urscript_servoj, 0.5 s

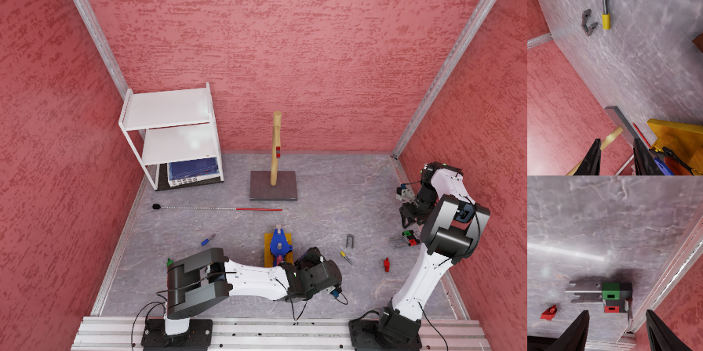R joints -25 125 103 -77 6 -38, 340 -486 72, -18 -4 -98, 23 -97 0, 55. L joints -77 108 64 -4 -42 77, 214 -107 101, 76 -32 -56, -31 57 -76, 30. Camera -116 57 901, 63 0 -77, 1 -100 1
servoj([-0.4413, 2.1800, 1.7987, -1.3388, 0.1036, -0.6709]) # right
rq_move(101) # right
servoj([-1.3403, 1.8784, 1.1094, -0.0742, -0.7339, 1.3442]) # left
rq_move(172) # left

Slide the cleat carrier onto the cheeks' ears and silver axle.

servoj([-0.4413, 2.1800, 1.7987, -1.3371, 0.1036, -0.6709]) # right
rq_move(97) # right
servoj([-1.3513, 1.9089, 1.1057, 0.0181, -0.7427, 1.4308]) # left
rq_move(171) # left
